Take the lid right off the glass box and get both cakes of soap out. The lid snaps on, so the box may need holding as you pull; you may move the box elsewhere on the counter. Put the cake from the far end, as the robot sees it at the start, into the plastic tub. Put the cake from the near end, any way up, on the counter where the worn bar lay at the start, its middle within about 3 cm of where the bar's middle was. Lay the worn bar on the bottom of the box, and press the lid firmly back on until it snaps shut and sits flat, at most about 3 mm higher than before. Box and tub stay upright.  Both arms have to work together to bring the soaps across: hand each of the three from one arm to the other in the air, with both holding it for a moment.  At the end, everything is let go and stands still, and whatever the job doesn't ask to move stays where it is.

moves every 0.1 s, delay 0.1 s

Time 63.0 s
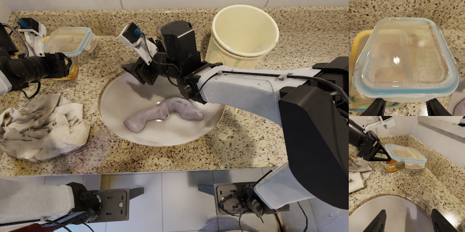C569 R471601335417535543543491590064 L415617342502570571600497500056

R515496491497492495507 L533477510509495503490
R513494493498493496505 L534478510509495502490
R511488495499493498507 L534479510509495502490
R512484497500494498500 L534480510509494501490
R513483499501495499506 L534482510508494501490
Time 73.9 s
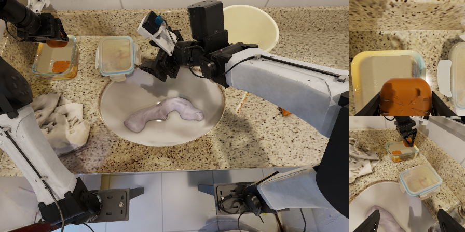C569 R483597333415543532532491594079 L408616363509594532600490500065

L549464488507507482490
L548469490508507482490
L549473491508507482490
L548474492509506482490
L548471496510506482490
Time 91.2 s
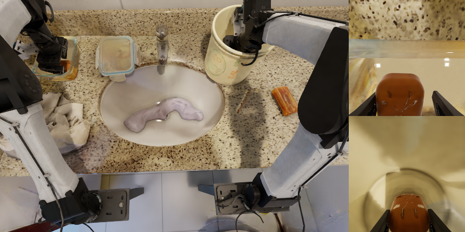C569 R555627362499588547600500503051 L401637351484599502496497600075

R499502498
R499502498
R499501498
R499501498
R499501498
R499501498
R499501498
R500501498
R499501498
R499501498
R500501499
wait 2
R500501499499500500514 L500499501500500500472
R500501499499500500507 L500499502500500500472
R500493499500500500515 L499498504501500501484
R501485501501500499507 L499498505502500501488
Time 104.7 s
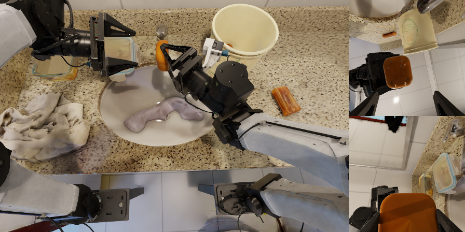C569 R500589326433506574518598507069 L480585327594530518491470595079

R545528483501508467490 L505499513532499507505
R545529482500507467490 L504497515532498507505
R545531481499506467490 L504496517533497507500
R545533481498505466490 L503496517533496507500
R545534482497503466490 L503495518534496507500
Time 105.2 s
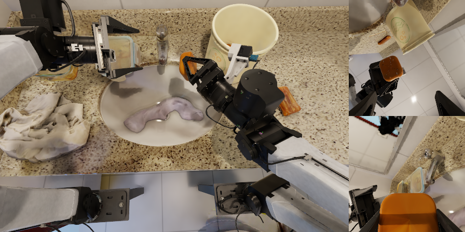C569 R516593320446521582549586510069 L483585326594524525494440580083

R545535482497501466490 L503493519535495507500
R545536484496498466490 L503492520535494507500
R544537485494495466490 L503490519536493507500
R541536486493492468490 L503488520536493506505
R538532487493489470490 L503487520537492506505
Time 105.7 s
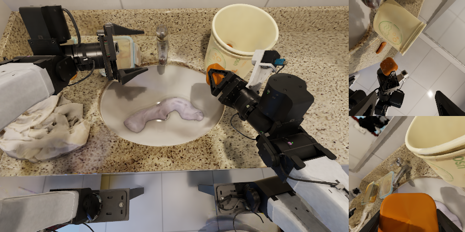C569 R535600318462537585576565506069 L486586326594518530497419558085

R534524488495486473490 L503485520537492505500
R532517490496485475490 L503485519538491504500
R531513490497483477490 L503483519539491504500
R530512489497483478490 L503483519539490503500
R529514487496482480490 L501486520530490503500
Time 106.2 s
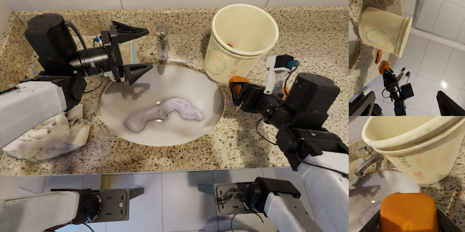C569 R555610316473555579593536507069 L489583326593507536499403523088

R527515486495482482490 L498490520521490502500
R526518486495482483490 L496492519514491501500
R524520486495483484490 L496495518510491501500
R521524488495483485490 L496499517508491501500
R519526490495484485490 L496500517506491501500
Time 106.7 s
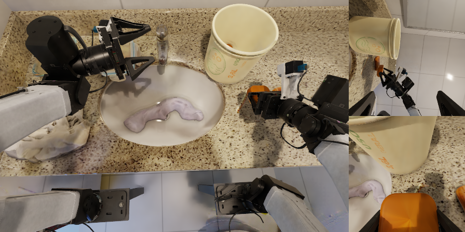C569 R571619313479567571598514515069 L490581327593503538499400509088

R516527493496485487490 L496500515505492501500
R515527496498486488490 L496499511504494501500
R509523499500489491490 L497498507503496500500
R503520499501492494490 L499498504
R498516498501494497490 L499499502
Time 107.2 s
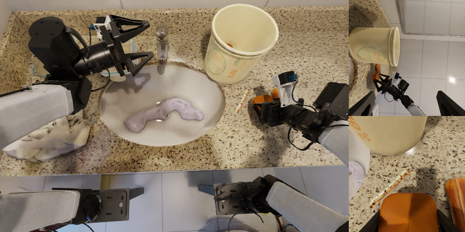C569 R578630313481573566597501526069 L489581331590502544500400504088

R496515495500496500490
R495513494499497501490
R494511494499497502490
R493509493499498503490
R493507493498498503490
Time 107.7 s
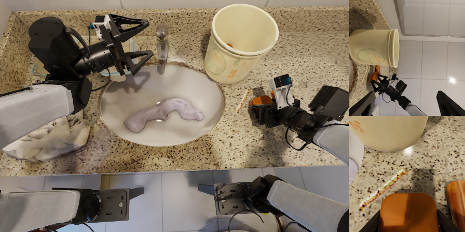C569 R579634313482572567596498528069 L489581331590501544500400504088

R492506492498498503514
R492505492498498504505
R493497489497498504514
R492490485496498505508
R493476481496498505507
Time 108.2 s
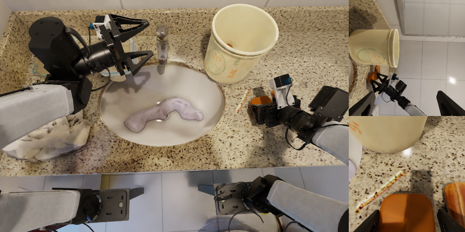C569 R579633313483571568596496528085 L489581331590501544499400504088

R494464482496498505500
R494463482496497505500
R503476482491497505500
R512490482486497506500
R522500485483497505500
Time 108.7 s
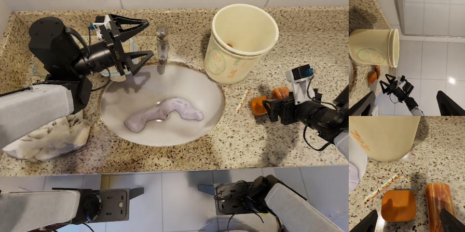C569 R586618312486572569596493526085 L489581331590501544499400505088

R524505488483497505500
R512507487486496504500
R507508487487497504500
R506507487488497504500
R509505489488498504500
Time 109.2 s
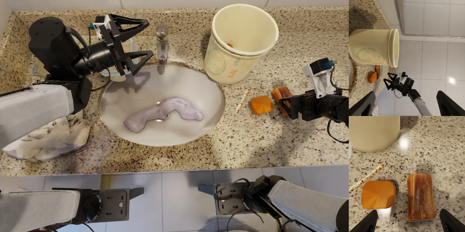C569 R596618312486579559596496529085 L489581331590501544499400505088

R510505489489499503500
R506504489490498503500
R503505488490498504500
R502504489491499504500
R498504488492499505500
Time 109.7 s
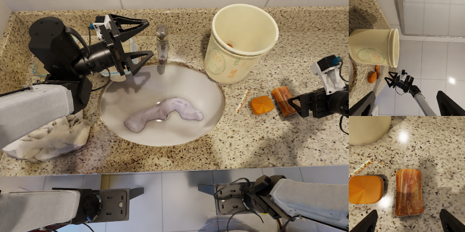C569 R603618312488583554596495529085 L489581331590501544499400505088

R497504489492499505500
R497504489492499505500
R499504490492499505500
R499503489492500505500
R497503489493500505500
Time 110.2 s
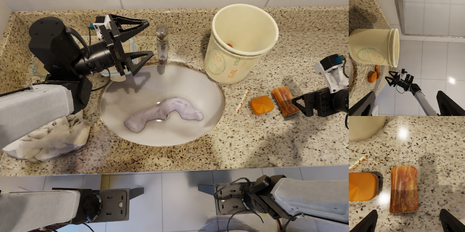C569 R606619313488585551595495529085 L489581331590501544499400505088

R493503489494500505500
R491503489494499506500
R490503489495499506500
R491503489495499506500
R491503490495499506500
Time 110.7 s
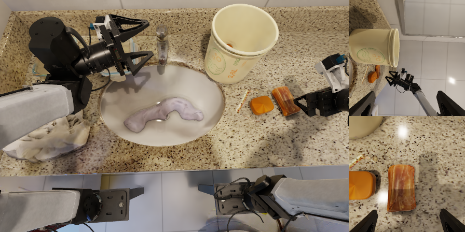C569 R607619312489586551595495529085 L489581331590501544499400505088

R491503491496500505500
R492502493497500504500
R493502495498500503500
R495501496
R497500498
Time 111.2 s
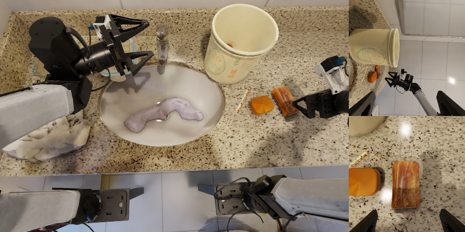C569 R605619310486587548595500530085 L489581331590501544499400505088

hold
hold
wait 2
R497512507
R495525513
R494536515
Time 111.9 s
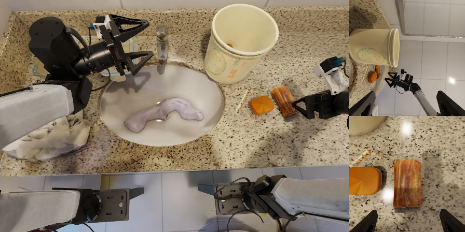C569 R605621310485587547595500530085 L489581331590501544499400505088

R495541516
R499532514
R503521512
R504514510
R503513508
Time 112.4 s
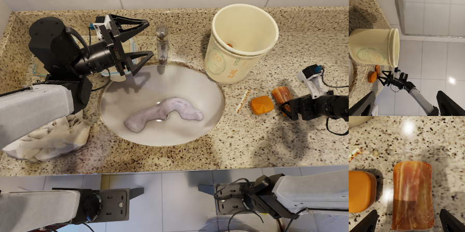C569 R603632314484587547595501530085 L489581331590501544499400505088

R500513504
R500511503
R500508502
R499507502
R499507501498500501472
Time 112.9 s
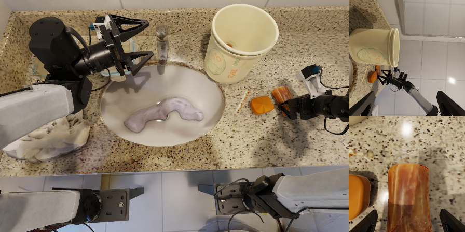C569 R603633315485586548595500530085 L489581331590501544499400505088

R499508501498500501472
R499506501498500500478
R499505500498501500489
R499505499498501500490
R499505498498501501491
